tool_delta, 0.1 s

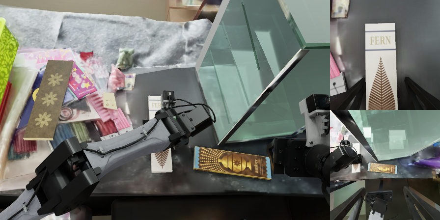R 344 531 203, 2 85 52, 100 -4 2, 84. L 120 816 350, -2 89 46, 100 0 4, 85. Camera 830, 14 88 45, 99 -15 0

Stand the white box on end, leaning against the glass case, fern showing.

R500500500500500500499 L495493525504499501499
